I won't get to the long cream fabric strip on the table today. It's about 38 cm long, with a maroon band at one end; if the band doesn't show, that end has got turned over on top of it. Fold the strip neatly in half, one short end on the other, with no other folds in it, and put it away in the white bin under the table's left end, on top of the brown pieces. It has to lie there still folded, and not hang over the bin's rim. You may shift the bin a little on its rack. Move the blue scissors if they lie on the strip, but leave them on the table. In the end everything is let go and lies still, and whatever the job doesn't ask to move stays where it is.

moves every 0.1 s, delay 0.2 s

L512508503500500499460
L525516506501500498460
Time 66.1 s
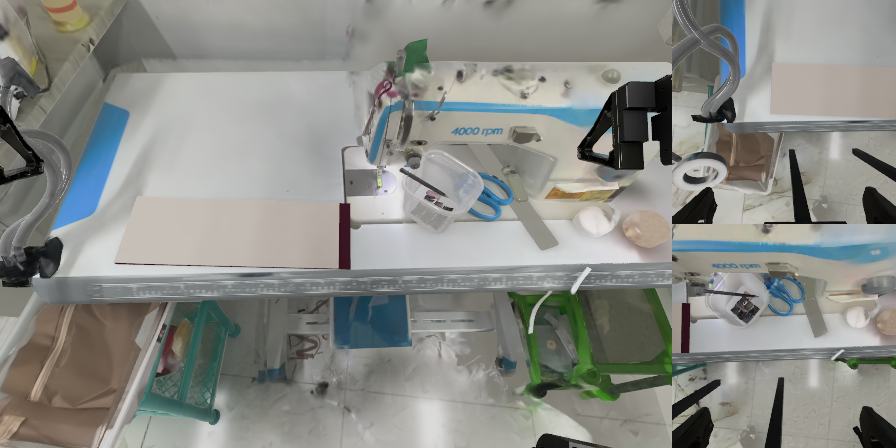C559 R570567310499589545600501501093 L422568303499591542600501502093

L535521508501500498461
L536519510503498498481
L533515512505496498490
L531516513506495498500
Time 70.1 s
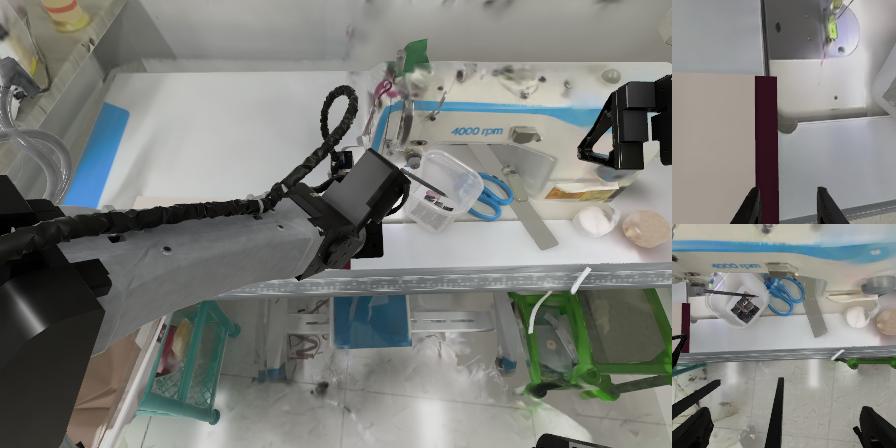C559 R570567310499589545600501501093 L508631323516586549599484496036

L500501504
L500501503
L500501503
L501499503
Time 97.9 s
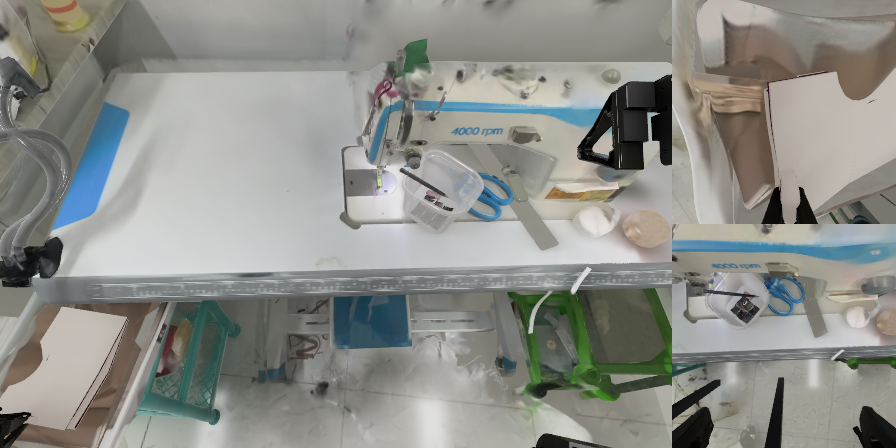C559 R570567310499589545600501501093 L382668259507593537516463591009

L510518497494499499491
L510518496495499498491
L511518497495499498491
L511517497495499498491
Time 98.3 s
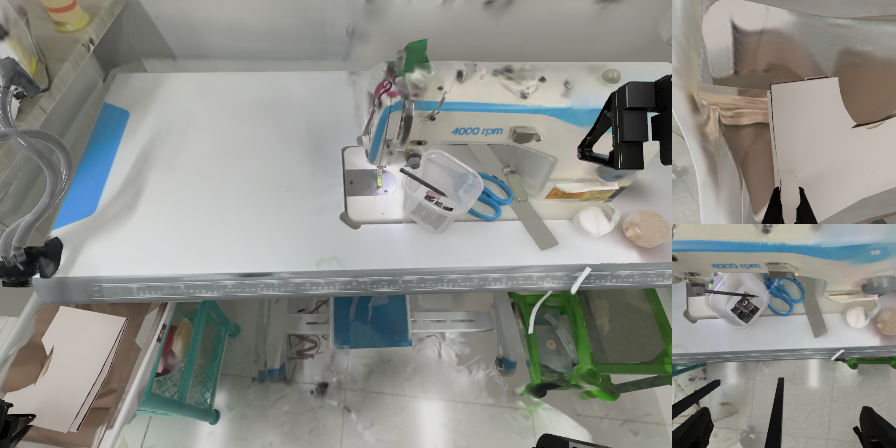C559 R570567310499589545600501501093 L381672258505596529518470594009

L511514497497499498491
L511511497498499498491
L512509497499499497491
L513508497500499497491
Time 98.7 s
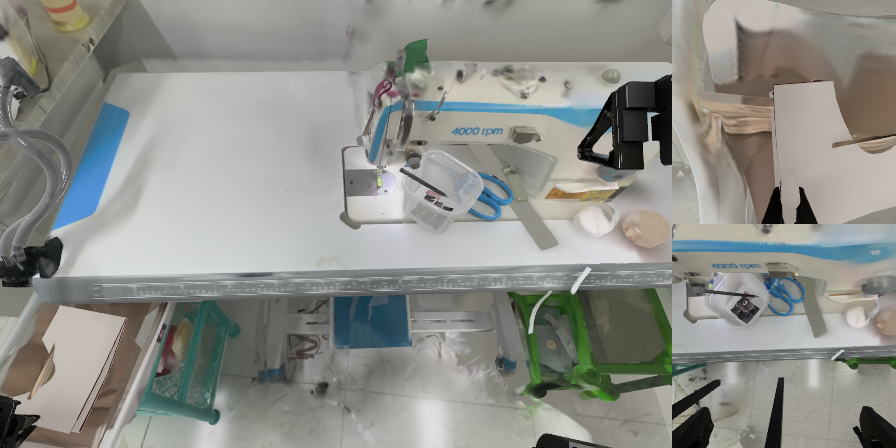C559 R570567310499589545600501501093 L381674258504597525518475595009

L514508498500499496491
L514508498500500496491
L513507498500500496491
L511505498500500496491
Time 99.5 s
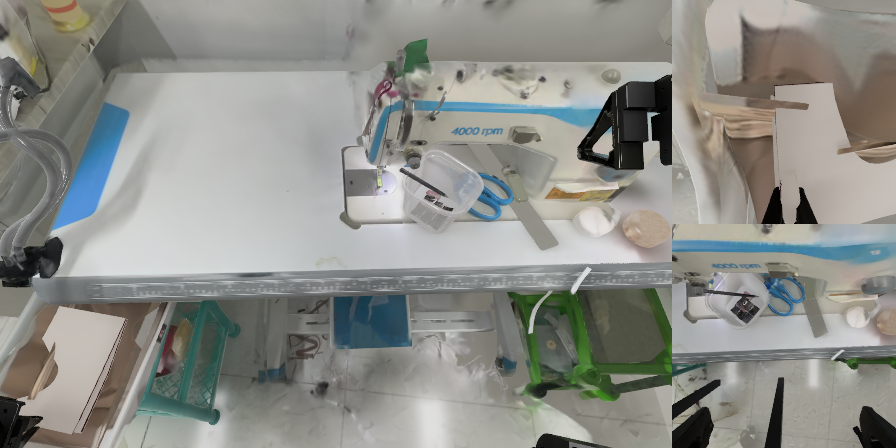C559 R570567310499589545600501501093 L382676258503597525518475595009

L507501498499500497491
L506501498
L506501498
L506501498
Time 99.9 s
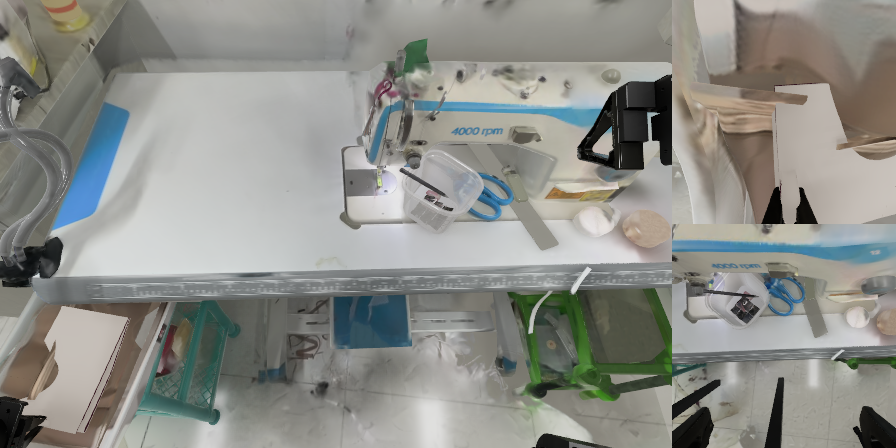C559 R570567310499589545600501501093 L383676258504597525518474595009

L505501498499500498521
L505501498499500498521
L503500498499500498517
L490497502501500504500
L482496504502500507500
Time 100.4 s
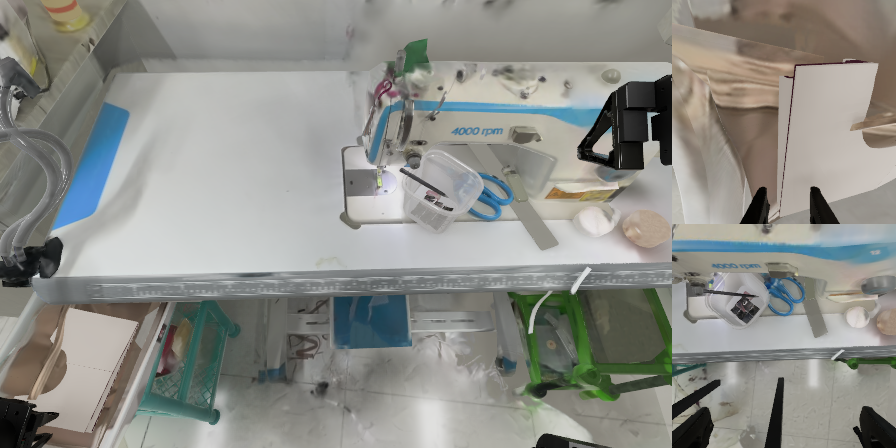C559 R570567310499589545600501501093 L389677257512597523515475596028

L481496505502500507500
L482472504502500507500
L484449503502500506500
L489429501501500504500
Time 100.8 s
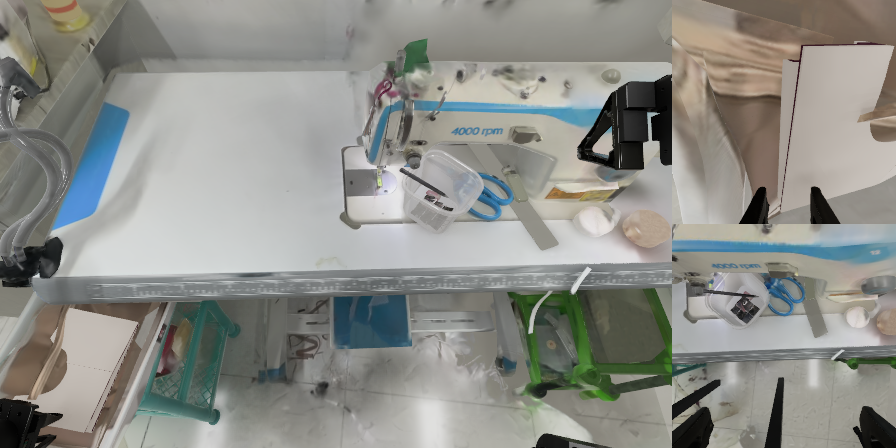C559 R570567310499589545600501501093 L387676257510597524516475596028

L500425498
L511453496499500495500
L519480494498500491500
L521499494498500490500
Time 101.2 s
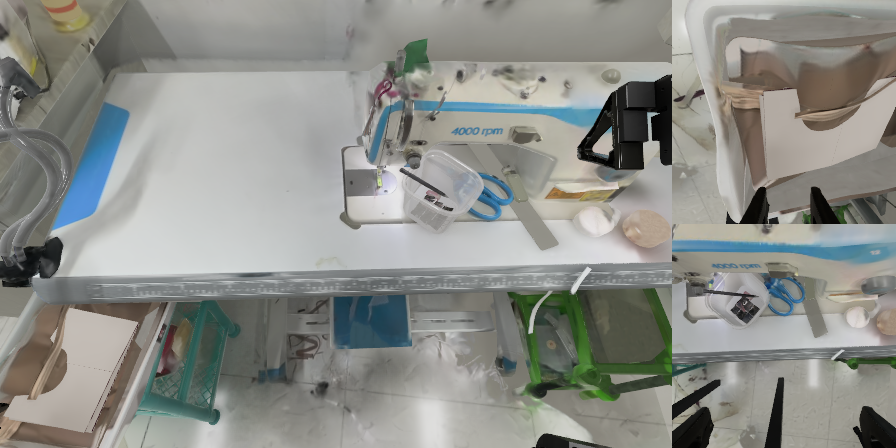C559 R570567310499589545600501501093 L379653259498596526519475595028

L515502495498500493500
L508502496499500496500
L505502497
L503502498
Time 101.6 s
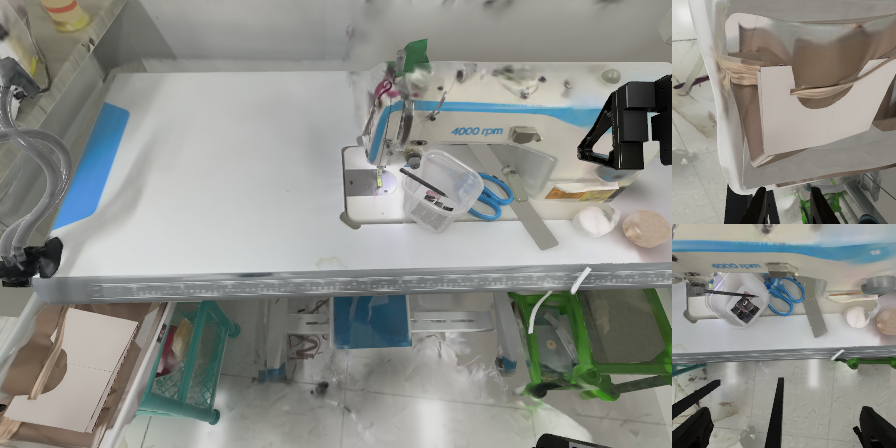C559 R570567310499589545600501501093 L383652258505597525517475595028

L502501499
hold
hold
hold
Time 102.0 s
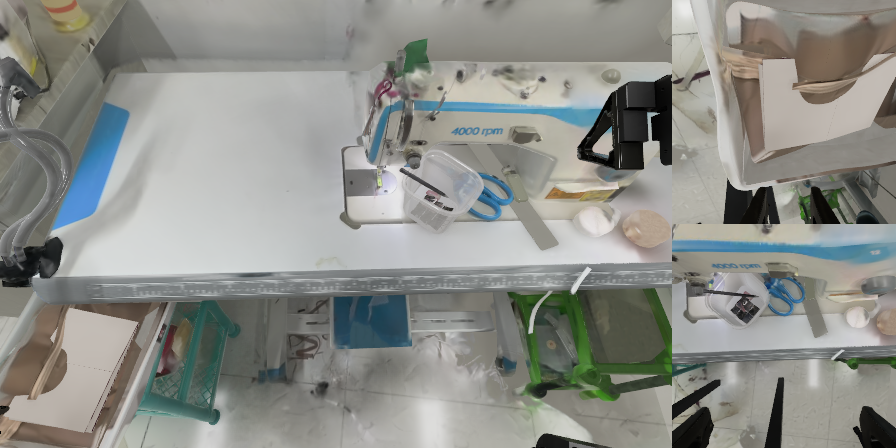C559 R570567310499589545600501501093 L384653257506597524516475595028

hold
hold
hold
hold
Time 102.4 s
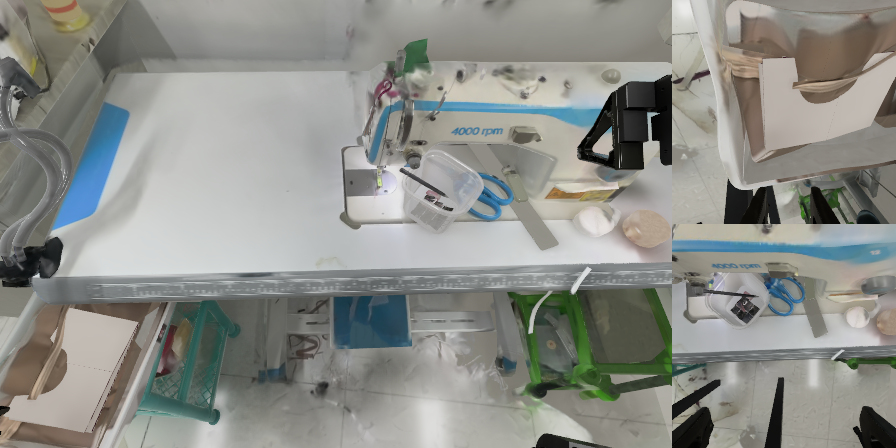C559 R570567310499589545600501501093 L384653257506597524517475595028

hold
hold
hold
hold
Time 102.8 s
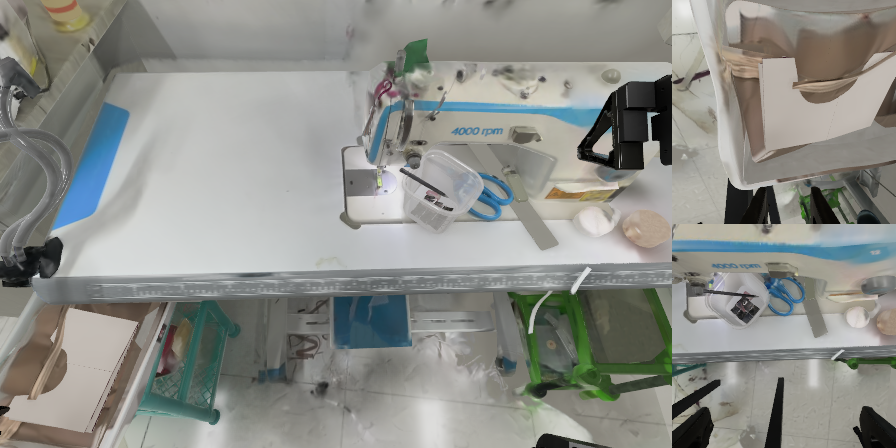C559 R570567310499589545600501501093 L384653257506597524517475595028

hold
hold
hold
hold
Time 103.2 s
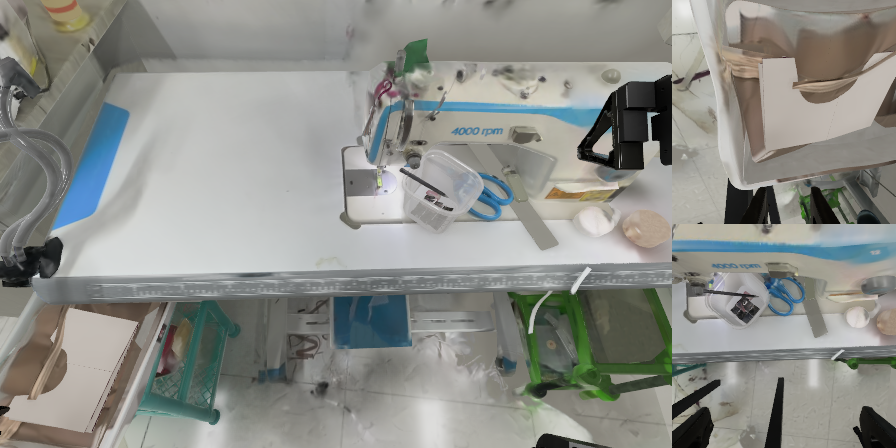C559 R570567310499589545600501501093 L384653257506597524517475595028

done
